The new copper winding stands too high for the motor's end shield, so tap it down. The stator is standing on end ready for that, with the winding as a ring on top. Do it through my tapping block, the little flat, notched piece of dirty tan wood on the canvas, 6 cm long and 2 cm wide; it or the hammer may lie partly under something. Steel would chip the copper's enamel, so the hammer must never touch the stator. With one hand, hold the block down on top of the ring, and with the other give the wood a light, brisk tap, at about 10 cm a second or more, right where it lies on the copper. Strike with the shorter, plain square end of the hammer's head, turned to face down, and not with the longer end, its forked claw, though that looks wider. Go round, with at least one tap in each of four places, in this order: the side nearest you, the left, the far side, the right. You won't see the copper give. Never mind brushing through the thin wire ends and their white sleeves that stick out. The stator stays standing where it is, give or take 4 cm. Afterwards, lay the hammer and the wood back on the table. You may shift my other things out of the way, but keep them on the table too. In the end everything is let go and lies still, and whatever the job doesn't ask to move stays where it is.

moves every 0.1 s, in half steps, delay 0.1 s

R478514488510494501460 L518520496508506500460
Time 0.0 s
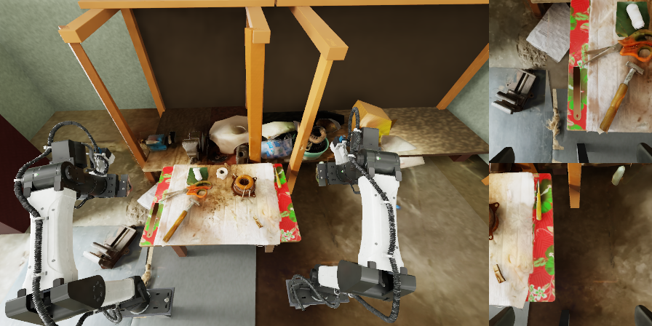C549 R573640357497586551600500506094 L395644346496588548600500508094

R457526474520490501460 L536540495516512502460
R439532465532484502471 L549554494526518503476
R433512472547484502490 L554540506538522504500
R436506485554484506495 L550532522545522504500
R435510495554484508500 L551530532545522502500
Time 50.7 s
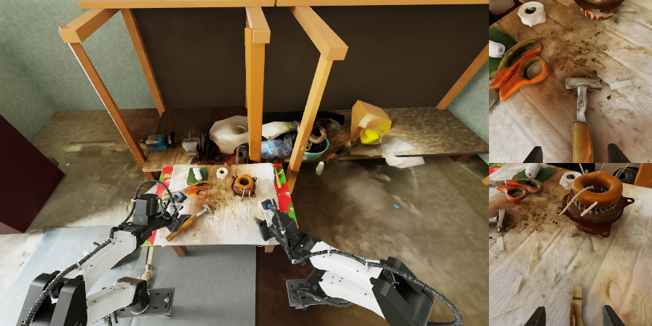C549 R515693347453549573584501553045 L440694352549563560573508432050

done
